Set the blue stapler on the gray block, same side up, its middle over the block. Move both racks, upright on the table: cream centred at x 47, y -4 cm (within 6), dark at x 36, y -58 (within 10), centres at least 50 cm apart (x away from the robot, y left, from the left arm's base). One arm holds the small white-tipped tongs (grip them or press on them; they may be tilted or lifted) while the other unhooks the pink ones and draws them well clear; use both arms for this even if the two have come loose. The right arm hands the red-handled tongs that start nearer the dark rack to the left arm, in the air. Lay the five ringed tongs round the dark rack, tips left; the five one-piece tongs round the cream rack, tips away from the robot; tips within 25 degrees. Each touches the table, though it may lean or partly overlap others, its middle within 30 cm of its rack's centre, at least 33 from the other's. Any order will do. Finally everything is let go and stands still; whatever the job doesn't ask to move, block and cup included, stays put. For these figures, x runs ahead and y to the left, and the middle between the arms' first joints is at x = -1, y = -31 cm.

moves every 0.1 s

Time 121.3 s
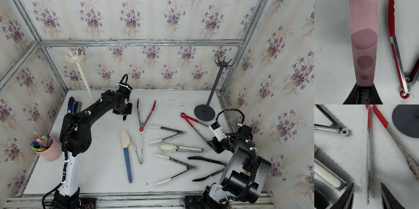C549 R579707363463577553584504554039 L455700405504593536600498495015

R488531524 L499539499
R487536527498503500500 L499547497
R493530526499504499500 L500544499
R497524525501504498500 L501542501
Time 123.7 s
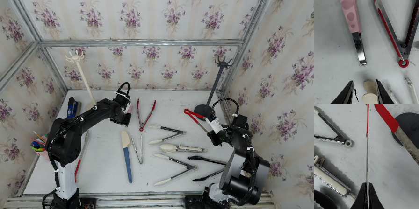C549 R573699368464580548583504556004 L456700388511594532596498472036

R469487490498484498497 L512470471502521497500
R465489492499481496497 L513468469504523496500
R472487496501484496497 L510473472503519497500
R468486498502482496497 L513468470504521496500
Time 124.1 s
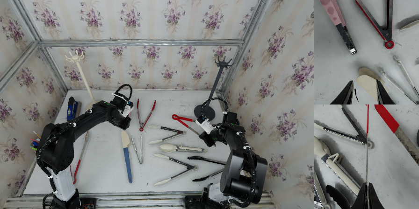C549 R562699365458583537572507569004 L459696380519594529589496455036

R466488498502481496497 L514466468505523495500
R474489499503484497497 L511472471504519496500
R468490498502482498497 L512469468505521496500
R466493497501480499497 L513467467506523495500
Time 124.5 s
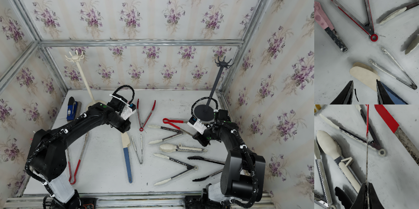C549 R553699364455585529560505580004 L461690373526593527579496439036

R473492499501484499497 L510473471504519496500
R468492498501482501497 L511470468505520495500
R465492497502480501497 L512470465506522495500
R472491499502484502497 L510475469505519496500
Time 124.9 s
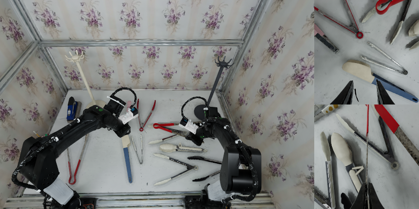C549 R542700363452586519545506589004 L464684364533591525566497425036

R466491497502481503497 L508479479504513496500
R463490497502480504497 L504485490503507496500
R469490498502483505497 L502489493501504497500
R463489496502481507497 L502489494501502497500
